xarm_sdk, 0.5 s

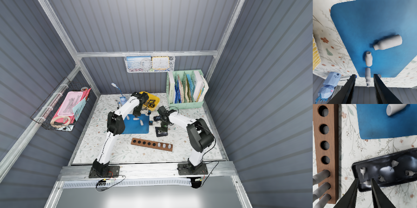R 277 -93 60, 2 30 -95, 99 -11 -1, 27. L 427 111 74, 8 28 -96, -99 11 -5, 41. Camera -130 -60 892, 63 -1 -77, -3 -100 -1
right.set_servo_cartesian([277.2, -93.2, 59.6, -179.2, -17.3, 83.2])
right.set_gripper_position(247)
left.set_servo_cartesian([427.2, 111.3, 74.3, -176.9, 16.8, -95.4])
left.set_gripper_position(374)

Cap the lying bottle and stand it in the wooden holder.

right.set_servo_cartesian([277.2, -93.1, 59.6, -179.1, -17.2, 83.0])
right.set_gripper_position(252)
left.set_servo_cartesian([419.7, 115.7, 70.0, -180.7, 16.6, -96.7])
left.set_gripper_position(377)
